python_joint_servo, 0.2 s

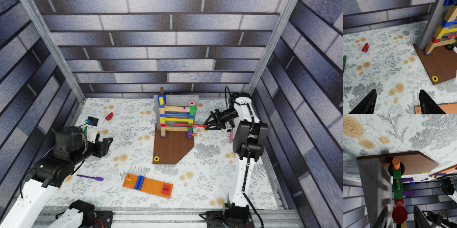R joints -9 130 116 -88 -47 80, 419 -245 128, -3 74 -67, -100 3 8, 37. L joints -17 46 55 -43 1 1, 258 226 262, 79 -25 -57, -30 -95 0, 60. Camera -122 -53 875, 64 0 -77, 0 -100 0
right.servo_j([-0.152, 2.264, 2.031, -1.530, -0.812, 1.394])
right.gripper.move(0.037)
left.servo_j([-0.289, 0.796, 0.954, -0.753, 0.010, 0.013])
left.gripper.move(0.060)

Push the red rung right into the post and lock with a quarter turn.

right.servo_j([-0.152, 2.264, 2.023, -1.517, -0.813, 1.401])
right.gripper.move(0.038)
left.gripper.move(0.061)
